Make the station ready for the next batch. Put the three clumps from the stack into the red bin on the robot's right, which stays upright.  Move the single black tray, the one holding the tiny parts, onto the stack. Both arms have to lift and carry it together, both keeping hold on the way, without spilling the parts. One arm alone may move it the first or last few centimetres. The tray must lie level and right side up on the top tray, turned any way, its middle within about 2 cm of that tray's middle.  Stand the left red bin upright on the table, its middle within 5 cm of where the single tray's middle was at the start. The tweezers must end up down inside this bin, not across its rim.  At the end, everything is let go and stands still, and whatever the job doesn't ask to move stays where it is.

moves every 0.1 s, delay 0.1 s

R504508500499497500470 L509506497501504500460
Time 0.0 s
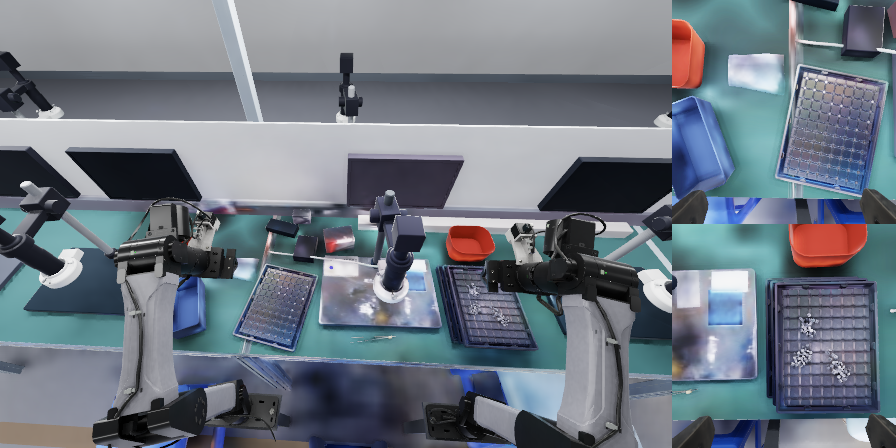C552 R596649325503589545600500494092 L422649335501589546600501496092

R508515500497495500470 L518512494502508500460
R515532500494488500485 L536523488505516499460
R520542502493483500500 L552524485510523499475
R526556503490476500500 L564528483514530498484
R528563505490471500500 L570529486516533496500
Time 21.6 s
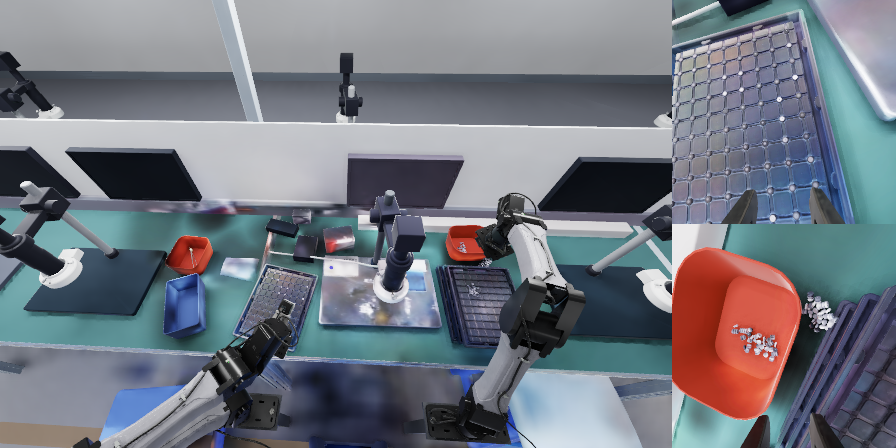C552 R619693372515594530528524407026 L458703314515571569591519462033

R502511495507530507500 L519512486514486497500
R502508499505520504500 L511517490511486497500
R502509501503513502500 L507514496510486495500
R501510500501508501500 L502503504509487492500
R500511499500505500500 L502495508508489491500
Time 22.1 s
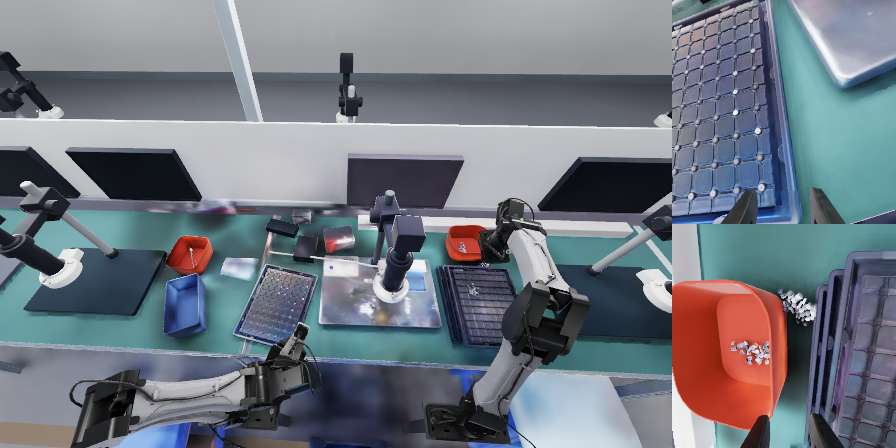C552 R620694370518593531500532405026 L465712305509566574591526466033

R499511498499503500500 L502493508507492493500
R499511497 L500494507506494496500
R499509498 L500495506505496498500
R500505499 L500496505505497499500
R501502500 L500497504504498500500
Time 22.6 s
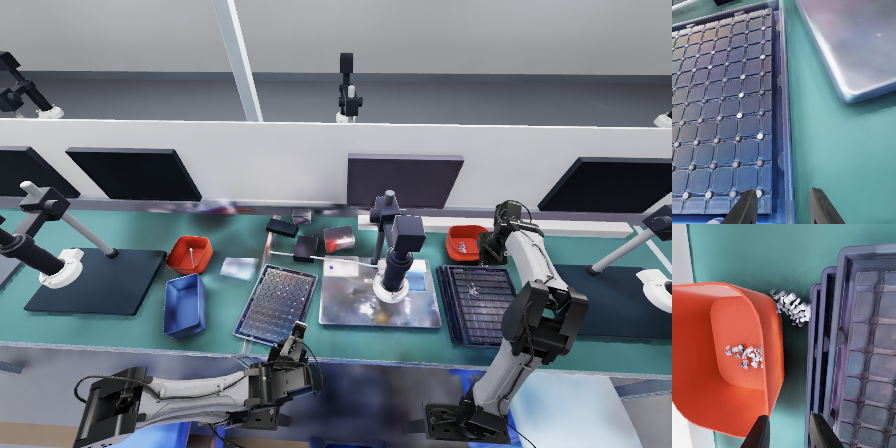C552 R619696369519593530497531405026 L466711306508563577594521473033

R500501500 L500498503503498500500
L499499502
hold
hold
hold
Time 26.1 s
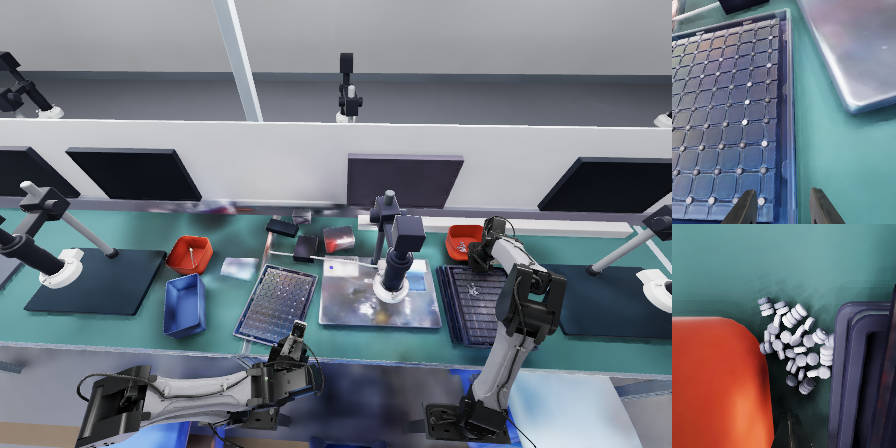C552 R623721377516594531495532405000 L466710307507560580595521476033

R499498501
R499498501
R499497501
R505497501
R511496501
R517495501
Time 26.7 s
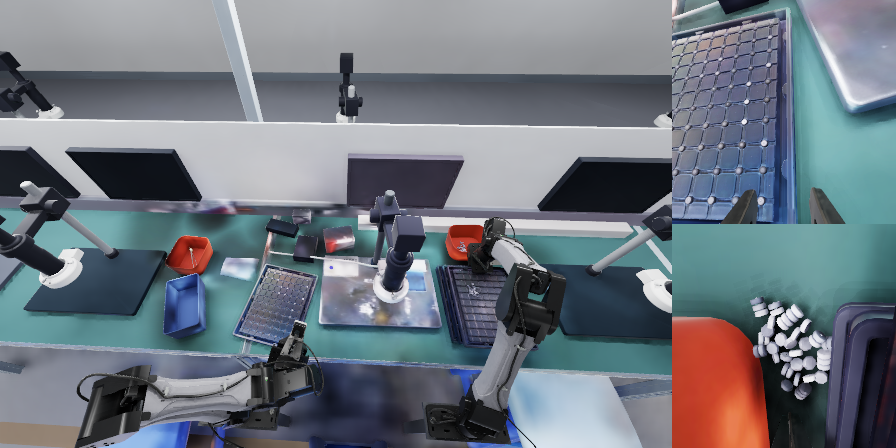C552 R623722377515594530496531405000 L466711307507560580595521476033

R521494501
R522495501
R520495500
R519495499
R519496498
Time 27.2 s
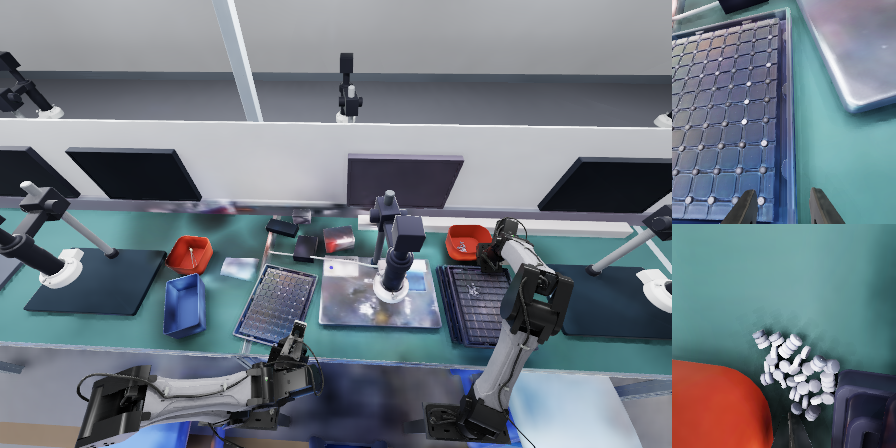C552 R631722377515594532495533406000 L466711307507560580595521476033

R519496498
R520496497
R519496497
R519496497
R519496497
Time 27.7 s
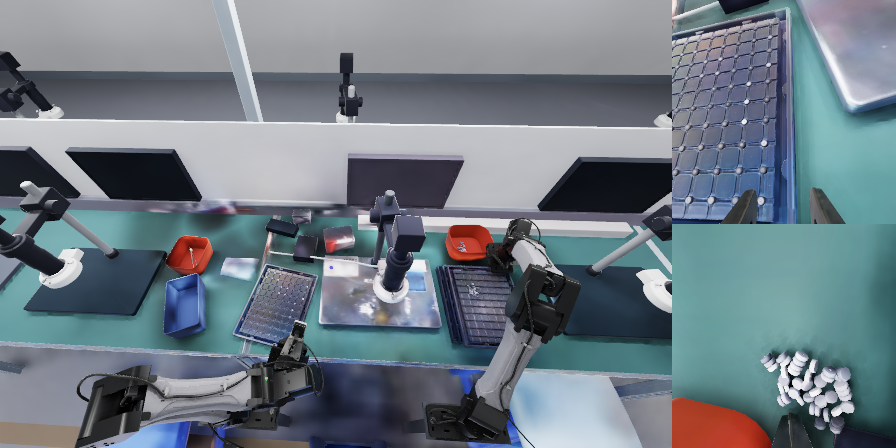C552 R639722377515593532495533406000 L466711307507560580595521476033

R518497496
R517497496
R515497496
R508497497
R502497497
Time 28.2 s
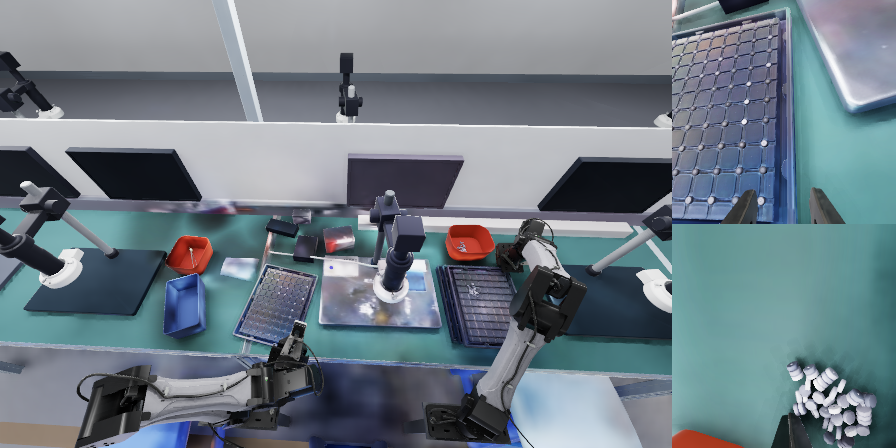C552 R648722377515593532495533406000 L466711307507560580595521476033

R498489497
R497480497
R497471497498497500520
R497464496497495499520
R498465493494485496514
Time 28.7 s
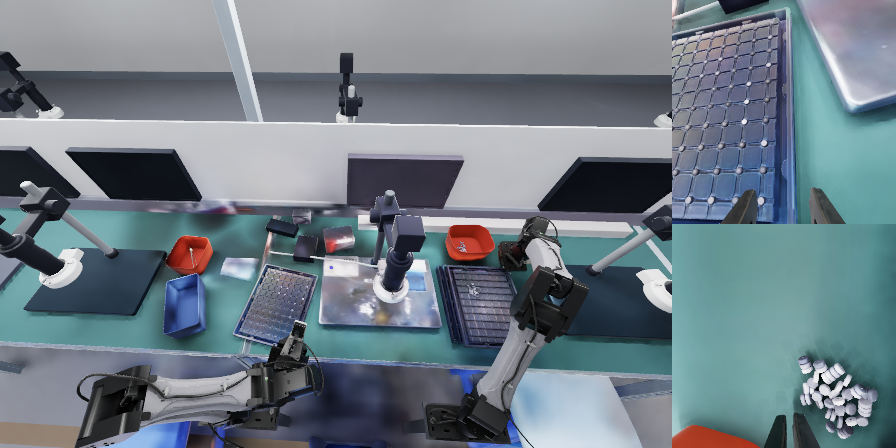C552 R649718377514594531497532405013 L466711307507560580595521476033

R499466492491477493500
R500473488488468489500
R501481484486463486500
R501492480485459483540
R503493480485458480540
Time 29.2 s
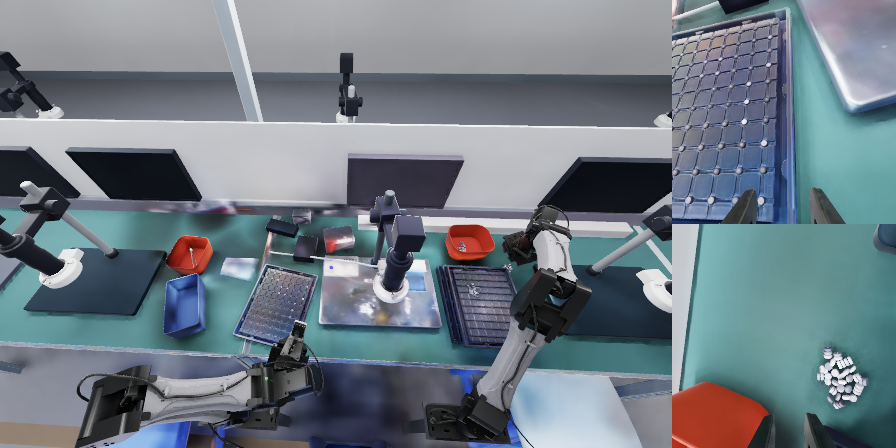C552 R649709377514594530530525408029 L466711307507560580595521476033

R505491481489459479523
R507485483493461478500
R506478488497468480500
R511469497503475481500
R513464503506485485500
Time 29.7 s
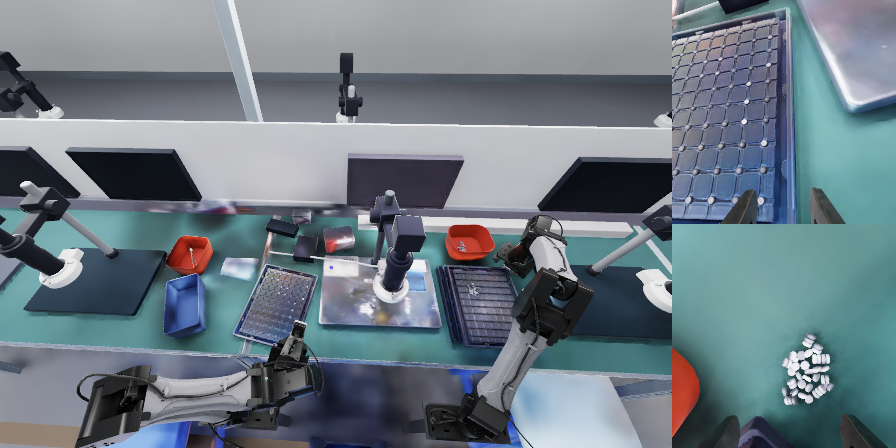C552 R647715370515596523572505431061 L466711307507560580595521476033

R512467504506492488500
R511471503505497491500
R508474501504499493500
R507474499503500493500
R507474499503501494500
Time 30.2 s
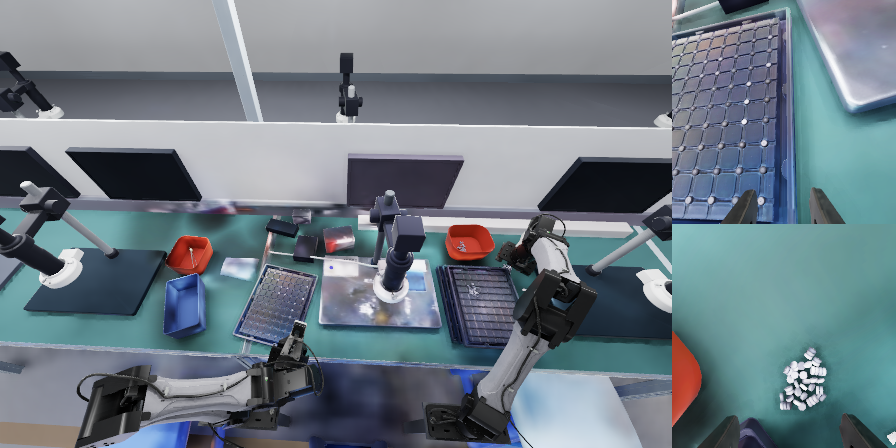C552 R649713371518595527580502440061 L466711307507560580595521476033

R506476499503501495500
R504482500503501496500
R503492499
hold
R500506499
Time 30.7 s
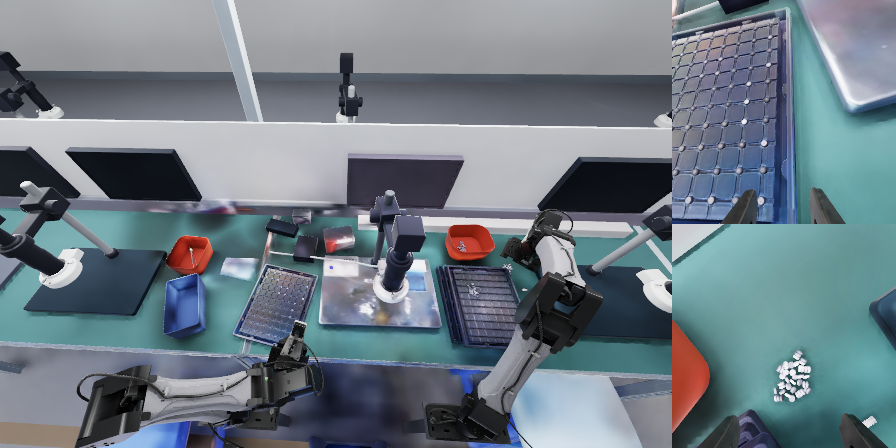C552 R651705371524592530580500439061 L466711307507560580595521476033

R499505500
R499504500
R499504500
R499504500
R499504501
R499503501
R499503501
R499503500
R499503500
R499503500
R499503500
R499503500
R499503500
R499503500
R501508501497502502493 L497507507499501500500
R502513501495505504493 L494515514497501501500
R505521502491508507500 L497518513
R505525500488512510500 L507515508499503498500
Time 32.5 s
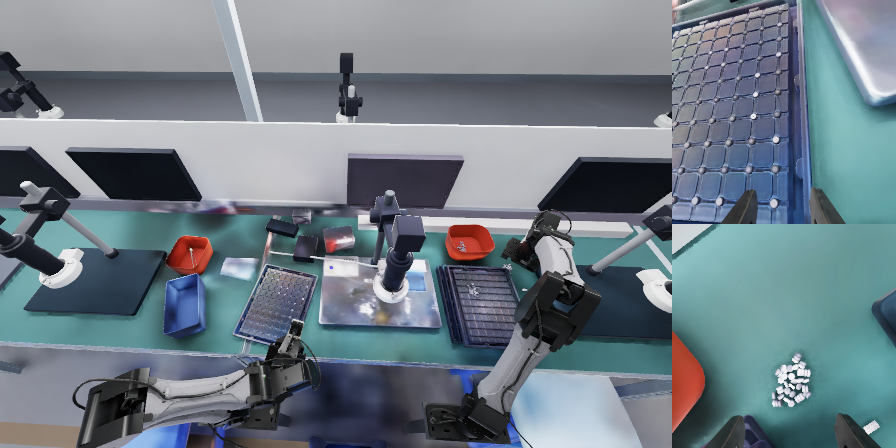C552 R651707371523593529579499439055 L463713308504562579594523477033

R504524497488512509500 L515510505501505496500
R501524490488511509500 L514507505501503495500
R498522486490508507500 L511505503501502496500
R499520488493506505500 L510501503501502497500
R499519489495504503500 L509499503501501496500
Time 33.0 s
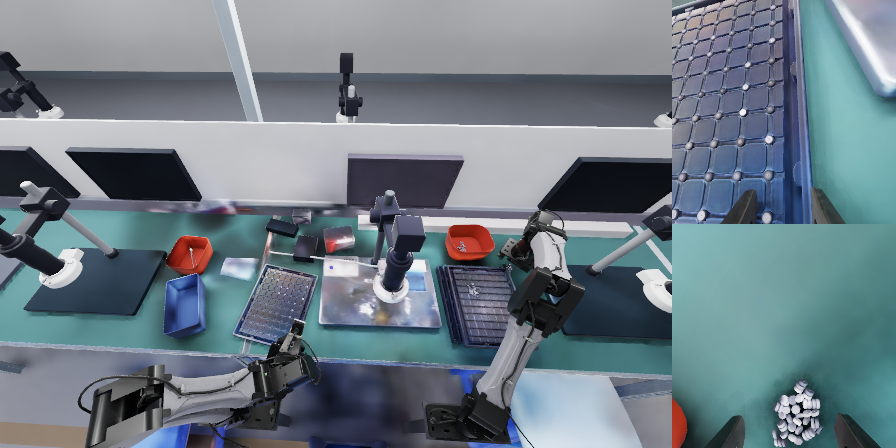C552 R653717374517597519573500431055 L463719310504563577594524475033

R500520491496503502500 L507498503501501497500
R500519492496503502500 L507499502
R501513495497502501500 L506499502
R502509496498502501500 L505499502
R502508496498502501500 L504499501
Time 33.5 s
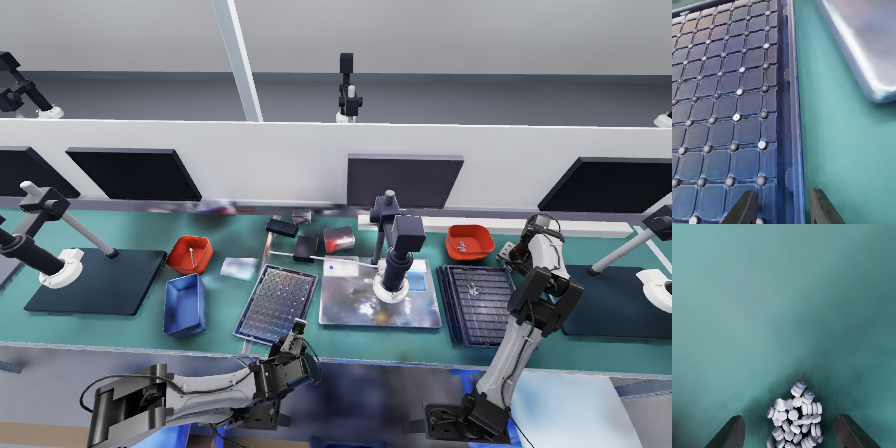C552 R652721372516597516572500430055 L464718310506562578594522474033

R502508496498502501500
R502508495498502501500
R501507495498502501500
R501505496
R500503497
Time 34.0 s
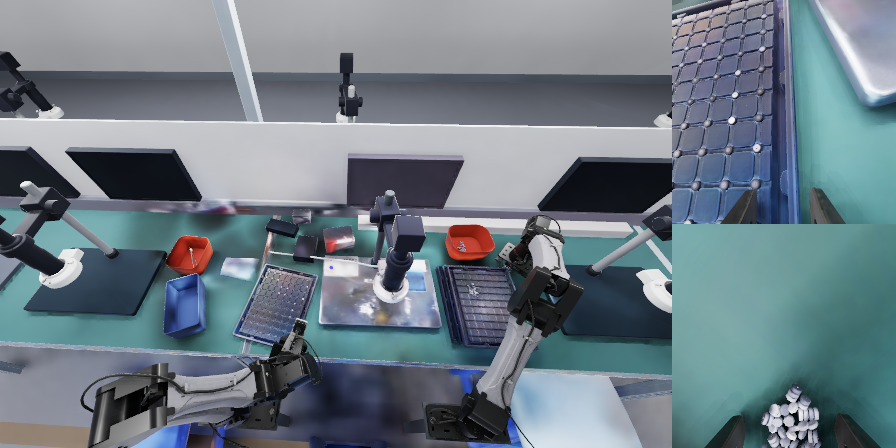C552 R653722372516598516571500429055 L465718311507562578594521474033

R499502498
R499501498
hold
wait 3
R499505499499500500460 L499503500
R499509499499500500460 L499505500
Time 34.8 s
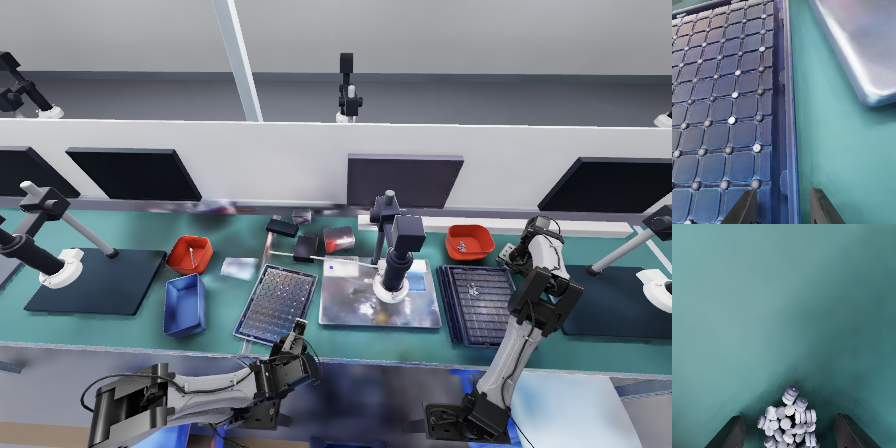C552 R653722372516598515570500429046 L465718311507562578594522474033

R499508499499500500465 L499507500
R499508499499500500470 L499508500
R499508499499500500470 L499506499501499499482
R499508499499500500470 L498506498500500499482
R499500501501500499490 L497506497499500499490
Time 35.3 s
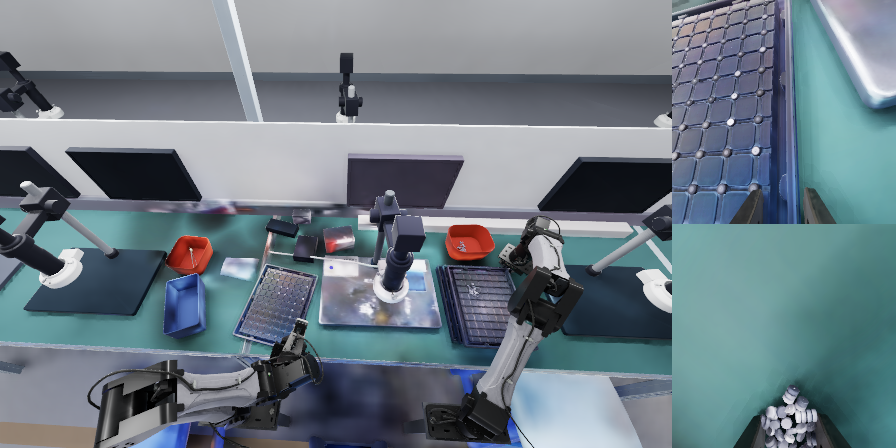C552 R653723371516598515570499429031 L465719311506561579594523476021

R500491503502500498490 L499507496498501498500
R501481505504500496490 L498507496497501499484
R503470507505500495490 L498507496497501499484
R502459510507498493490 L498507495497501499485
R500448512509497492490 L499507495497501499485
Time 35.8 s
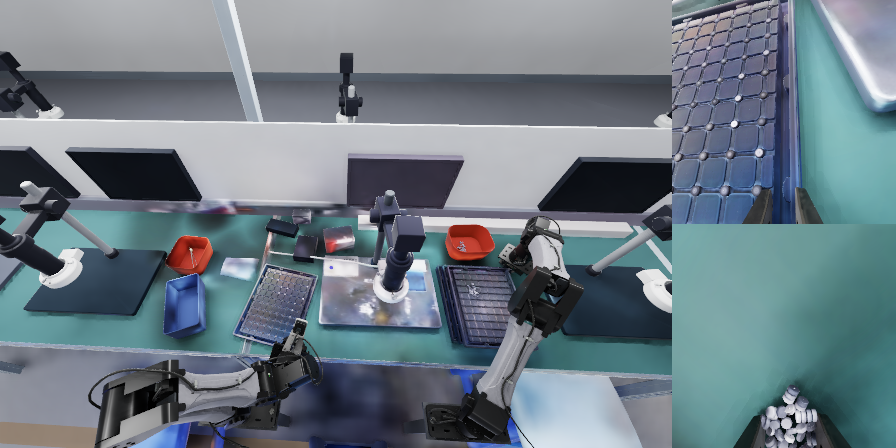C552 R653723371516598515570499429031 L465719312506560580594523476015

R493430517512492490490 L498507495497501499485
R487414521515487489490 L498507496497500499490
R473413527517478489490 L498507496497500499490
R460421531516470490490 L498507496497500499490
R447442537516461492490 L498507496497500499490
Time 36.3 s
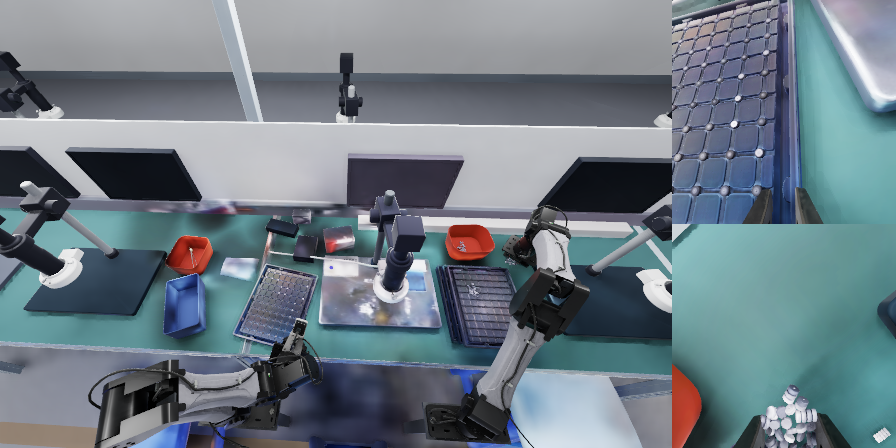C552 R653710374522595522574499433031 L465719312506559580594523476015

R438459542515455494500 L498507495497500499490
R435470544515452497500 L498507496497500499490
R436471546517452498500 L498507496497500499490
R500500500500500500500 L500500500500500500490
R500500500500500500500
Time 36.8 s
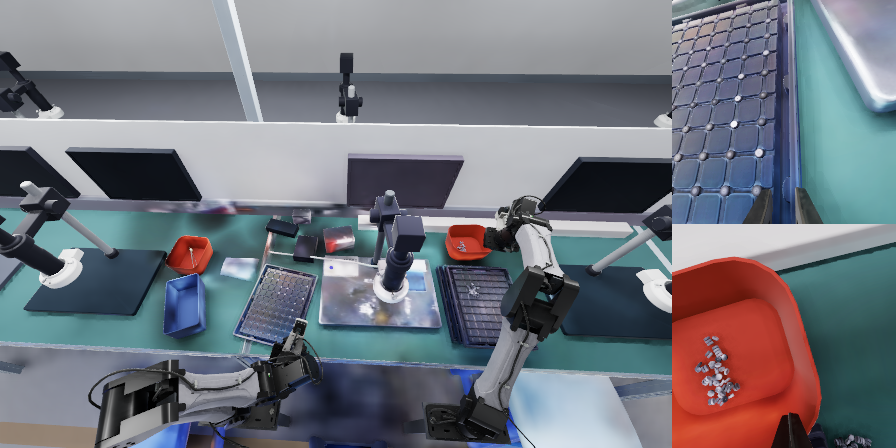C552 R633703385511592537597499475000 L465719312506559580594523476015

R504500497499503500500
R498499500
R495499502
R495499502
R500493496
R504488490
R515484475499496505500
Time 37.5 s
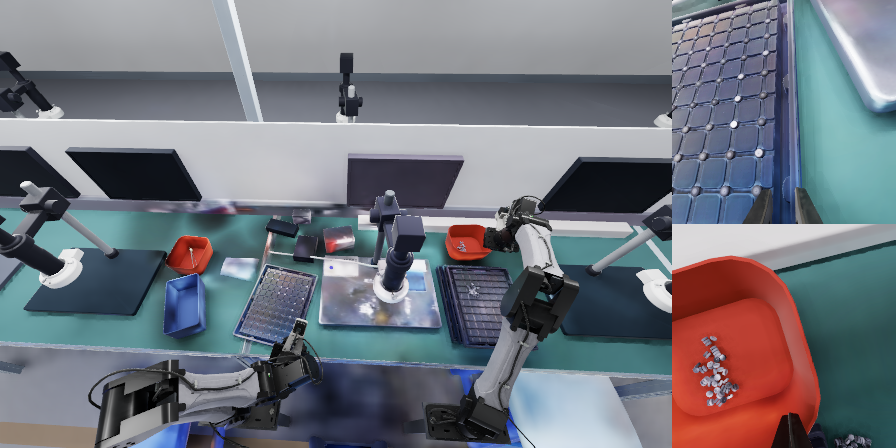C552 R634704384512593536596499472000 L465719312506559580594523476015

R525479461499494510500
R532477448498492517500
R531479439497489523500
R520480448498487523500
R509485461500486522500
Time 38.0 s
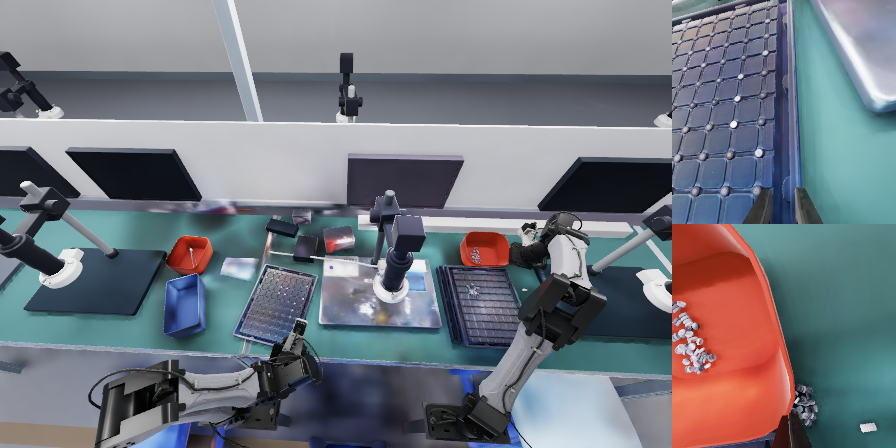C552 R649704365497596528596511472000 L465719312506559580594523476015

R492502479500487518500
R481512489500489515500
R479505499502491510500
R483498503504494507500
R486495504504495506500
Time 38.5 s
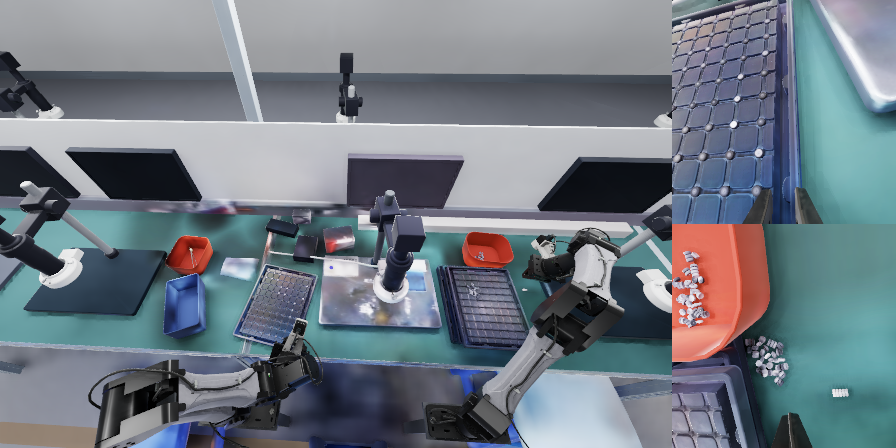C552 R653707356483595525595523479000 L465719312506559580594523476015

R487495504504496505500
R487493504504496505500
R487493505504497505500
R490492504504497504500
R492493502502498503500
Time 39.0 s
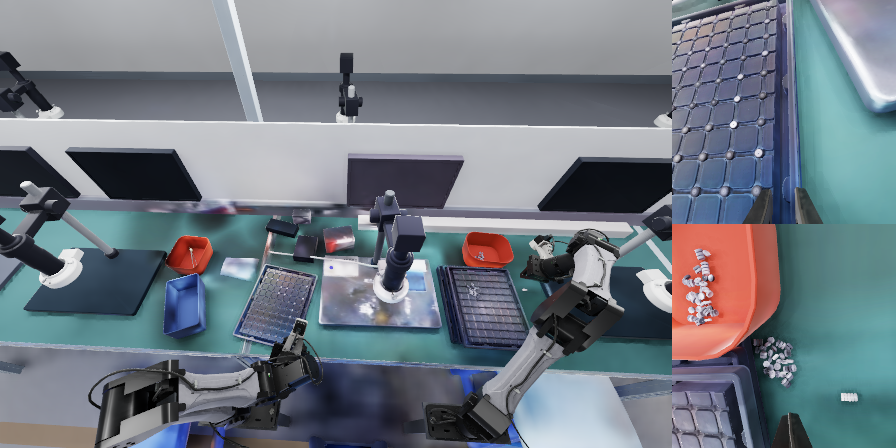C552 R651707357480594527595526481000 L465719312506559580594523476015

R495494501
R497495500
R499495501
R501496502
R501496502
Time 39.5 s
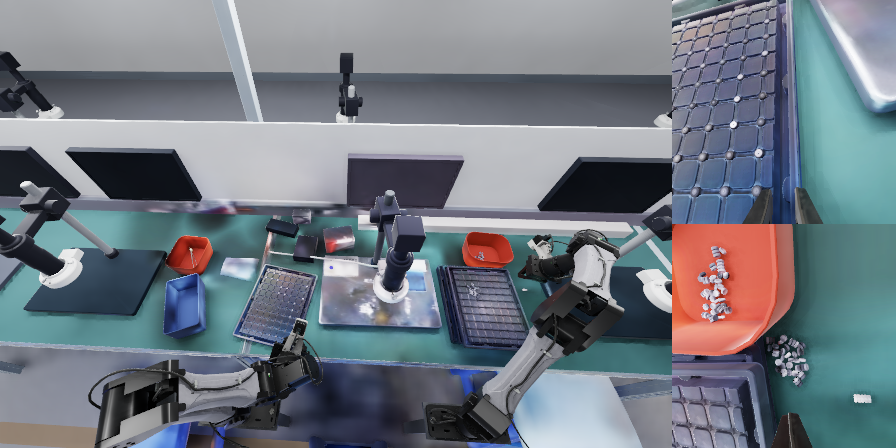C552 R650706356476593527594529483000 L465719312506559580594523476015

R501496502
R502496503
R502496502
R502496502
R502498500
R502498500
R501498500
R501499500
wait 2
R502490500503501498500
R503480501505501496500
R504463502509502492500
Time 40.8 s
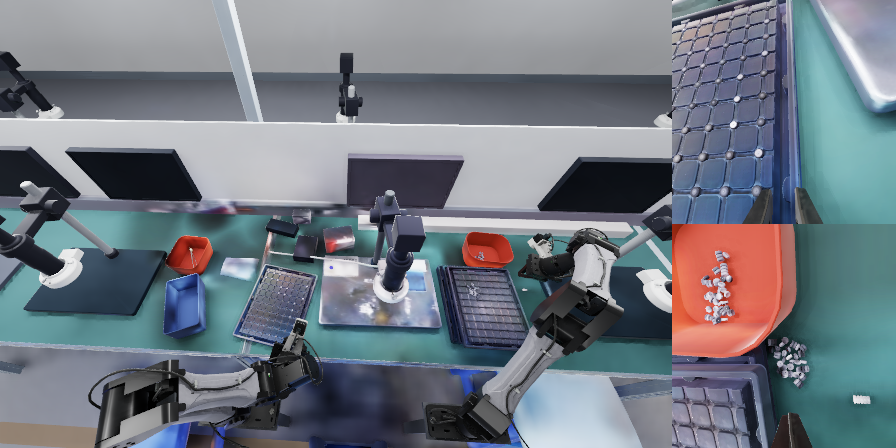C552 R650705357477593528594528483000 L465719312506559580594523476015

R505449504512503490500
R505453513514503488540
R507464523516503488540
R506488538516503489531
R505505550516503490507
